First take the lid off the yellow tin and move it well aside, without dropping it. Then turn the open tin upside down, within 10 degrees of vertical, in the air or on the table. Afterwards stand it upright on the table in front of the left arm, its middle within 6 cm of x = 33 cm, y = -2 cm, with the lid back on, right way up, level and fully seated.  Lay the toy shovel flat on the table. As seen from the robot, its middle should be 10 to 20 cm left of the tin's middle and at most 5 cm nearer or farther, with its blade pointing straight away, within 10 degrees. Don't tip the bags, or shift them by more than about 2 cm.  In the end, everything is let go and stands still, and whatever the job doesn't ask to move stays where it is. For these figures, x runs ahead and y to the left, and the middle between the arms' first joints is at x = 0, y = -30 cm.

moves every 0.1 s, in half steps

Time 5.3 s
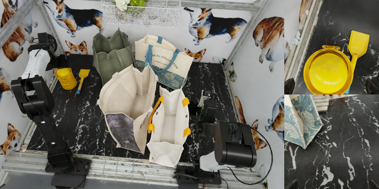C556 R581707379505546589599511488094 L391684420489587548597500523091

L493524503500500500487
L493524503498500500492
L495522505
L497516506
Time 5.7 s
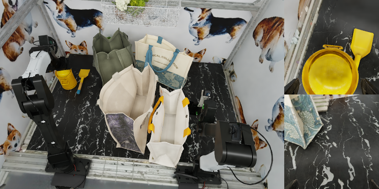C556 R581707379505546589599511488094 L390688420489588546597500523082

L497516506
L497514504
L497514504
L499514504
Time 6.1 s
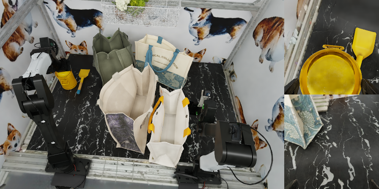C556 R581707379505546589599511488094 L389691420489588546597500523082

L499514504
L499510504
L499506504
hold
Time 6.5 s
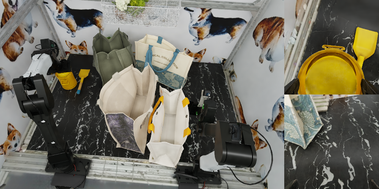C556 R581707379505546589599511488094 L389693420489588547597500523082

hold
hold
L500500500502500500495
L500500500500500500495
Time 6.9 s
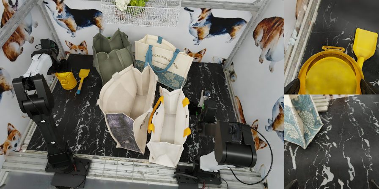C556 R581707379505546589599511488094 L389693420489588547597500523079

L500500498500500500493
L502498498500500500493
L502498498500500500493
L500498498500500500493
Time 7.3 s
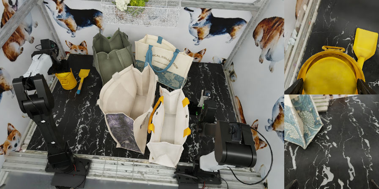C556 R581707379505546589599511488094 L389693420489588547597500523070

L500498498500500500493
L500496498500500500495
L500496498500500500495
L500496500500500500506
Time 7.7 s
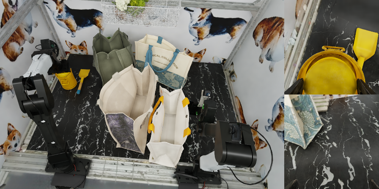C556 R581707379505546589599511488094 L389693420489588547597500523070

hold
hold
hold
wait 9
L500480500
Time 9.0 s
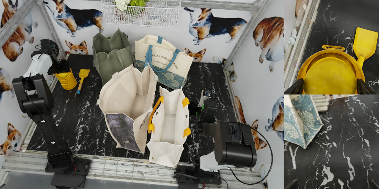C556 R581707379505546589599511488094 L389693420489588547597500523070

L500464502
L500436502
L500418498
L497410469498498500500
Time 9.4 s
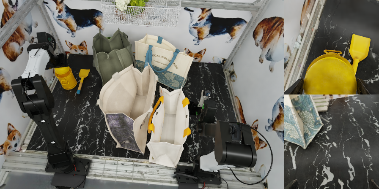C556 R581707379505546589599511488094 L389681422489586550597500523070

L494414436494496499500
L489450405492492499500
L490460391496490499500
L490468389502490500500
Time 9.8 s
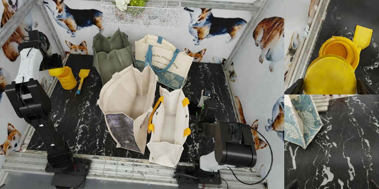C556 R581707379505546589599511488094 L387676412488588545596500527070

L494476426504494501500
L494496438506494503500
L494512440506494503500
L490526423506492503500
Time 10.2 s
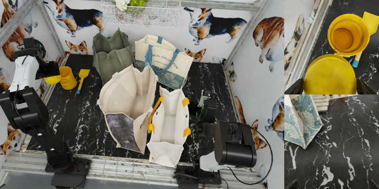C556 R581707379505546589599511488094 L386679397487590542595500531070

L488502449510494504500
L488506464513494504500
L491524470513494504500
L493552454510492504500
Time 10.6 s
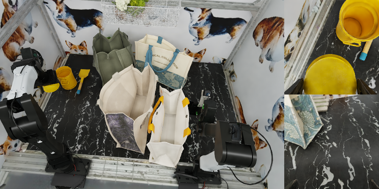C556 R581707379505546589599511488094 L384685388485590541594500535070

L493534468510494504500
L491528478513492506500
L488530484517492507500
L489550470513490506500
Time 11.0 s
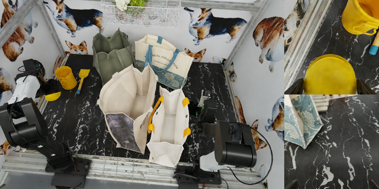C556 R581707379505546589599511488094 L383694382484590540593500538070

L489534478511490506500
L487536490513492506500
L488536498515494507500
L489546492513492506500
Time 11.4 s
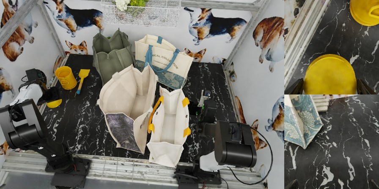C556 R581707379505546589599511488094 L383702378483590540592500540070

L491532494512494504500
L491522505513496506500
L492520509513496506500
L495526505510496504500
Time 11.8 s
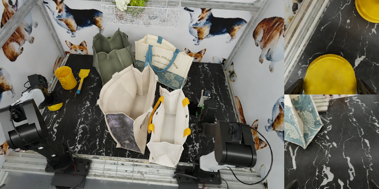C556 R581707379505546589599511488094 L382708377481589542591500541070

L495528503506496503500
L495524503506496503500
L498518502506496503500
L498518500
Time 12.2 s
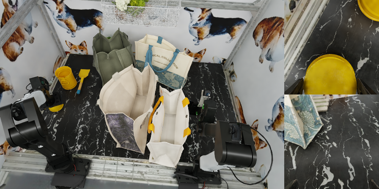C556 R581707379505546589599511488094 L382712377481588543591500541070

L498518500
L500522498
L501522496
L500516498502496500525
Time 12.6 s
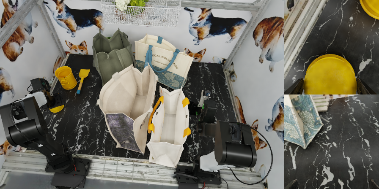C556 R581707379505546589599511488094 L382714377481588544591500541070

L500510498502496500525
L500506498502496500516
L500506498
L501506496
L501506496
L501504496
L501506496
L501506496
L501506496
L501506496
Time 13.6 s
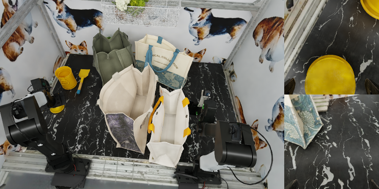C556 R581707379505546589599511488094 L382715378481588544591500541093

L501506496
L501506494
L501504496
hold
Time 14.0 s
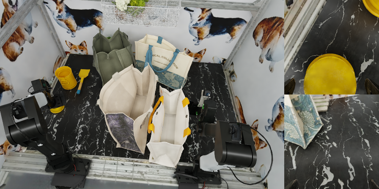C556 R581707379505546589599511488094 L382716377481588544591499542093

hold
hold
L500474500508502503500
L502450502513504506500
L501410506523508510500
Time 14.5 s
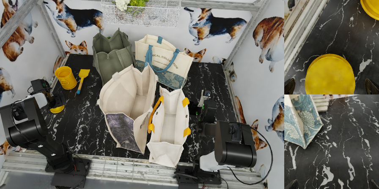C556 R581707379505546589599511488094 L382713377479586547591499542093

L502378512529512511500
L507368519533516511500
L514366529535520512500
L527380555538522514500
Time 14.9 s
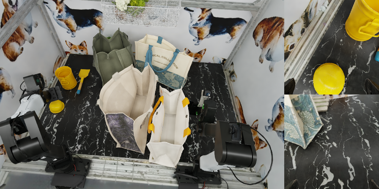C556 R581707379505546589599511488094 L382695380476575561592498538093

L540394576540522515500
L546424593540522515500
L546440603540520515500
L533454597538514512500
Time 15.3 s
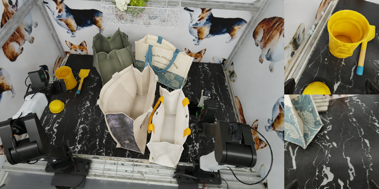C556 R581707379505546589599511488094 L389688391480564574596498527093

L522470587531508509500
L514478575527504508500
L508482564523502508500
L507480556519502507500
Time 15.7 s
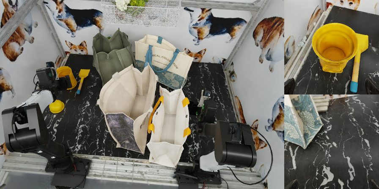C556 R581707379505546589599511488094 L392690401481558579597499524093

L505476545517500507500
L502476539515500505500
L500476535515500505500
L499478532513500504500
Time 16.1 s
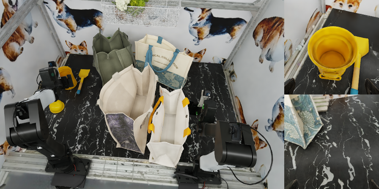C556 R581707379505546589599511488094 L392691404481556581597499524093

L499482530512500504500
L499484530510502504500
L499484530510502504500
L502478527510502504500
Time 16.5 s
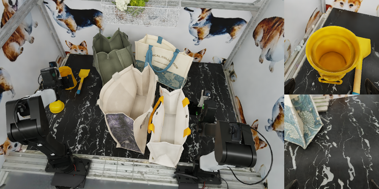C556 R581707379505546589599511488094 L392694406480556581597499524093

L502472523512502504500
L503468521512502504500
L503470521510502504500
L503472519510502504500
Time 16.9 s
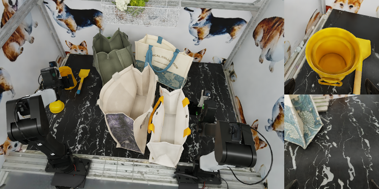C556 R581707379505546589599511488094 L392693406480555581597499524093

L503474519510502504500
L503474517510502504500
L503474517508502501500
L503476517508502501500
L504476515508502501500
L504476515508502503500
L504478515508502503500
L504478515508502503500
L504476515508502503500
L504478515508502503500
L504478515506502503500
L504478515506502503500
L504478515508502503500
L504478515508502503500
L504478515508502503500
L504478515506502503500
L504478515506502503500
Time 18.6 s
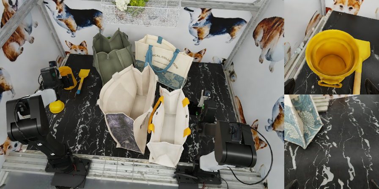C556 R581707379505546589599511488094 L392693407480554582597499524093

L502478514506502503500
L502482512
L502484511
L502484511
L501504520
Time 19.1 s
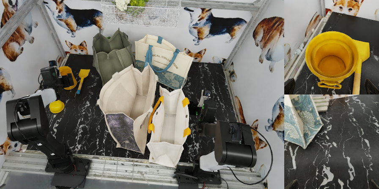C556 R581707379505546589599511488094 L392692407480553582597499524093

L499524528
L497540542
L495538546506502501500
L495514542510502504500
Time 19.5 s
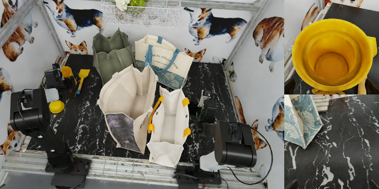C556 R581707379505546589599511488094 L391703411481557580597499524093

L495496544512502504500
L495486544513502504500
L495492544512502504500
L496500536510502502500
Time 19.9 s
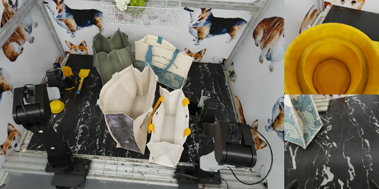C556 R581707379505546589599511488094 L390704415480554582597499524093

L499498528508502501500
L500492526508502501500
L500488526508502501500
L499492528508502501500
